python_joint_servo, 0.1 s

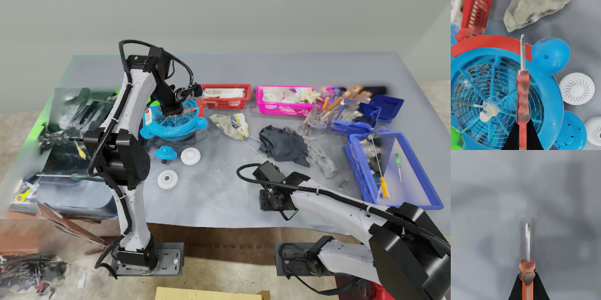R joints 36 80 36 -41 5 36, 181 -144 18, 12 -1 -99, 0 -100 1, 9. L joints -6 130 131 -79 11 66, 480 185 164, 20 -19 -96, -94 -32 -13, 5. Camera -7 10 747, 49 1 -87, 0 -100 -1
right.servo_j([0.631, 1.399, 0.624, -0.708, 0.086, 0.635])
right.gripper.move(0.009)
left.servo_j([-0.097, 2.261, 2.292, -1.383, 0.188, 1.148])
left.gripper.move(0.005)

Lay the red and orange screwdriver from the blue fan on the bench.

right.servo_j([0.631, 1.392, 0.631, -0.716, 0.085, 0.637])
right.gripper.move(0.046)
left.servo_j([-0.150, 2.169, 2.136, -1.350, 0.165, 1.074])
left.gripper.move(0.000)
